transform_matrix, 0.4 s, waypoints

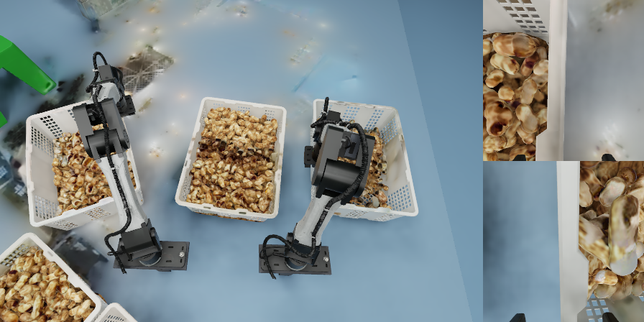R 326 -312 194, 12 -11 -99, -9 -99 9, 48. L 522 423 196, 33 25 -91, 43 -90 -9, 47. Camera -162 -36 1075, 49 -1 -87, 3 -100 2
right matrix: 0.988 -0.093 0.125 0.326 -0.080 -0.991 -0.105 -0.312 0.133 0.094 -0.987 0.194; gripper: 0.048
left matrix: 0.841 0.432 0.325 0.522 0.363 -0.897 0.252 0.423 0.401 -0.094 -0.911 0.196; gripper: 0.047

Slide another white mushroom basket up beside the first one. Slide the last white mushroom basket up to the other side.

right matrix: 0.984 -0.096 0.153 0.328 -0.078 -0.990 -0.119 -0.319 0.163 0.105 -0.981 0.199
left matrix: 0.845 0.427 0.322 0.525 0.357 -0.898 0.255 0.428 0.399 -0.100 -0.912 0.192; gripper: 0.048
